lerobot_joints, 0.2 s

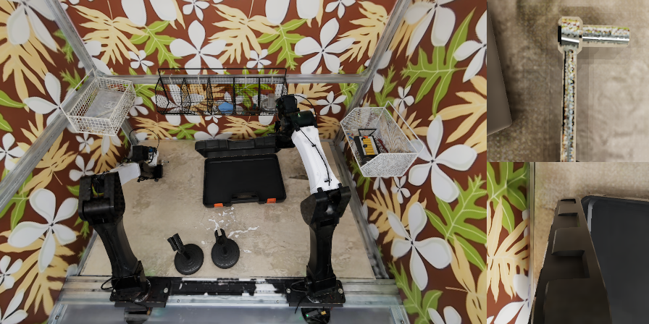R joints 13 121 136 -73 5 97, 495 -207 274, 53 2 -85, -85 -7 -53, 36. L joints 9 122 81 -18 4 5, 502 371 29, 50 0 -87, 2 -100 1, 17. Camera -101 -70 889, 62 2 -79, 1 -100 -2
{"right_j1.pos": 13.0, "right_j2.pos": 120.6, "right_j3.pos": 136.2, "right_j4.pos": -72.8, "right_j5.pos": 5.4, "right_j6.pos": 96.9, "right_grip.pos": 40, "left_j1.pos": 8.7, "left_j2.pos": 121.6, "left_j3.pos": 80.7, "left_j4.pos": -18.5, "left_j5.pos": 3.8, "left_j6.pos": 5.0, "left_grip.pos": 19}

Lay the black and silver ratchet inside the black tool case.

{"right_j1.pos": 13.0, "right_j2.pos": 120.6, "right_j3.pos": 136.2, "right_j4.pos": -72.8, "right_j5.pos": 5.4, "right_j6.pos": 96.9, "right_grip.pos": 0, "left_j1.pos": 8.8, "left_j2.pos": 117.6, "left_j3.pos": 81.1, "left_j4.pos": -18.7, "left_j5.pos": 4.3, "left_j6.pos": 5.4, "left_grip.pos": 0}
